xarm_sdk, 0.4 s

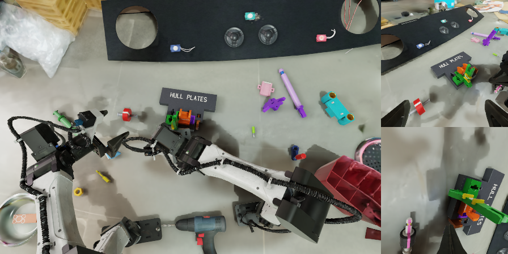R 276 29 109, 46 9 -88, 89 1 46, 0. L 324 209 224, 58 -74 -34, -79 -62 0, 94. Camera 87 17 829, 30 -5 -95, -15 -99 0
right.set_servo_cartesian([275.6, 29.2, 108.9, 152.4, -4.5, 92.7])
right.set_gripper_position(0)
left.set_servo_cartesian([323.6, 209.3, 223.8, -179.8, -70.1, -52.1])
left.set_gripper_position(850)

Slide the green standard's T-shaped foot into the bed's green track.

right.set_servo_cartesian([294.3, 47.3, 49.6, 138.7, 20.2, 93.9])
right.set_gripper_position(3)
left.set_servo_cartesian([323.6, 209.3, 223.9, -180.1, -70.0, -51.8])
